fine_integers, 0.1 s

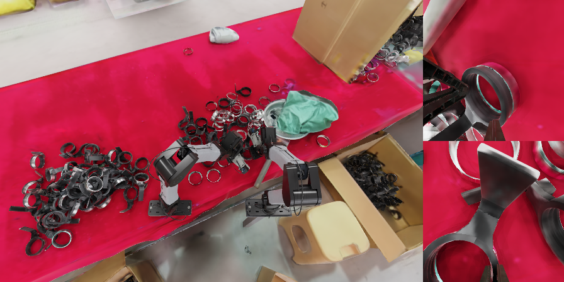R 287 -187 35, 42 18 -89, 40 -91 0, 7. L 261 -121 49, 27 -59 -76, -32 69 -65, 0. Camera -173 36 978, 48 0 -88, -1 -100 0
28656,-18732,3518,-29041,-6143,-6992,667,26122,-12133,4879,-6079,27573,-10105,0

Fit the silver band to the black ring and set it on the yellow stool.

28665,-18739,3519,-29057,-6141,-6992,0,26031,-12270,4319,-6036,27592,-10126,0
